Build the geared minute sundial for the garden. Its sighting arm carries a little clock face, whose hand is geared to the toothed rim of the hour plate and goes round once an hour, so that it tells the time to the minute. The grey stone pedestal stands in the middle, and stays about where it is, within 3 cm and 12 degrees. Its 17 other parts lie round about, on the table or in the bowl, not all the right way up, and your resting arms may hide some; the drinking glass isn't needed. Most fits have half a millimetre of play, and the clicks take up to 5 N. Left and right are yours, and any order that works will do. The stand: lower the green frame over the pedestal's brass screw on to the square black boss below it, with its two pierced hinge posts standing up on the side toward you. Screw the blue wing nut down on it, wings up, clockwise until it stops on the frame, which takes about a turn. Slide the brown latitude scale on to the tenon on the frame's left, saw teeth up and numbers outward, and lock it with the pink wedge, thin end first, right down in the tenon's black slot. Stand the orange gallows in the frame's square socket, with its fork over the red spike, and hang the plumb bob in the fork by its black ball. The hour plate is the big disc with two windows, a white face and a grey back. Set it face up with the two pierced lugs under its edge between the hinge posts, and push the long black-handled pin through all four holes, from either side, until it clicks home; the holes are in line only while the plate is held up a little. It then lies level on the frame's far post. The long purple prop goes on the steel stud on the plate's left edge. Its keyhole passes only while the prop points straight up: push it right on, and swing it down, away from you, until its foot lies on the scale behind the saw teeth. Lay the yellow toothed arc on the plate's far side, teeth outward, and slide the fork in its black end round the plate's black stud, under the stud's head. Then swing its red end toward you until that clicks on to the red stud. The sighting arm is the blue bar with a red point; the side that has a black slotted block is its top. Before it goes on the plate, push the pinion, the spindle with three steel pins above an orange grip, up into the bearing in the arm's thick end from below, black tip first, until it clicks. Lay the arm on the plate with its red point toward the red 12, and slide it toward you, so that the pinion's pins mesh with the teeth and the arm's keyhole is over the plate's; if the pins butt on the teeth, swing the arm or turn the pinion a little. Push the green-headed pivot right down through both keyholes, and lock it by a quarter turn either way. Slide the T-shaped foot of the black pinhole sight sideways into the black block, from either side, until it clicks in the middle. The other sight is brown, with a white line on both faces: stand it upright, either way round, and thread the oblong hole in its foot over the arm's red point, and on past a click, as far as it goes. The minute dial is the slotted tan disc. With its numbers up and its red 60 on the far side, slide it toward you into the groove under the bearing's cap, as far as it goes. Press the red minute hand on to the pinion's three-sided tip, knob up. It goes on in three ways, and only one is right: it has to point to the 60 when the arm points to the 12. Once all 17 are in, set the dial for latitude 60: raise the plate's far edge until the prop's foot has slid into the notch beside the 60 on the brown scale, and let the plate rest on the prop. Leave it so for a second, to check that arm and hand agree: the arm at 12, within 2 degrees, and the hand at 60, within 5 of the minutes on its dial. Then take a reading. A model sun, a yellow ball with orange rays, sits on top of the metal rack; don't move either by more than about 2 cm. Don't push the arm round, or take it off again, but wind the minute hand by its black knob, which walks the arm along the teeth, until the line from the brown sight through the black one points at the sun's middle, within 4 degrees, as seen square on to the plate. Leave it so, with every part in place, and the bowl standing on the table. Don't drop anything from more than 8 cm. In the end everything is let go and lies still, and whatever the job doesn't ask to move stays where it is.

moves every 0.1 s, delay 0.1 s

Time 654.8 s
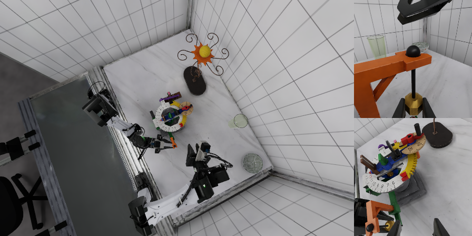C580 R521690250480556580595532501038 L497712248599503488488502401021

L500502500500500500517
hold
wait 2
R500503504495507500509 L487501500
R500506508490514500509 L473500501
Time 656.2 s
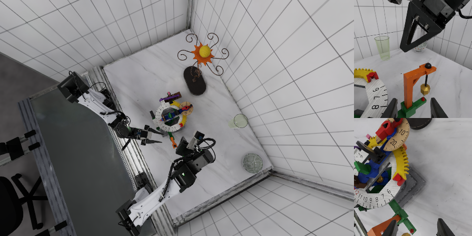C580 R513696258500578562586531460047 L481696260597515482482497402038

R501495505489520499500 L486496522500506515500
R502498504488520499500 L487494520499507515500
R502501504488519500500 L489491520498507515500
R499505506487519501500 L488484523496508515500
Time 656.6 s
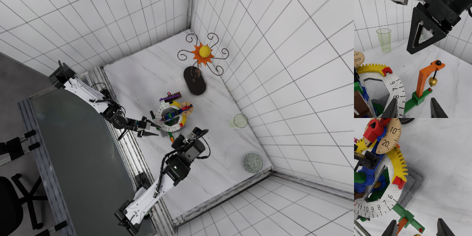C580 R510694261508584553580526446047 L478691269594524477479492403038

R500509505486520501500 L485482524495509515500
R501507504487519501500 L484488522496509515500
R500505504487518500500 L483491523496510516500
R500504503487518499500 L483492524496512517500
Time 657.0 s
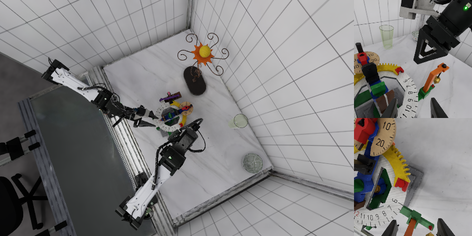C580 R507696264512590541571521433047 L475683279590531471475484405038

R499504503487517499500 L484490526495512516500
R498506503486518500500 L482488527494512515500
R498506502486519500500 L481489525494513514500
R498506501487517499500 L482492521496513513500
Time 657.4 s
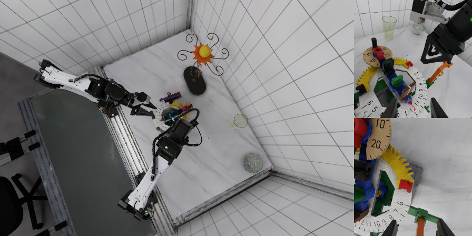C580 R504697267514595529561514422047 L473678292585540465474475407038

R496506501486517499500 L482496522495513514500
R497506501486517499500 L484499525494514515500
R498506502487517499500 L486503525494513516500
R498509502488515499500 L487506525494512515500
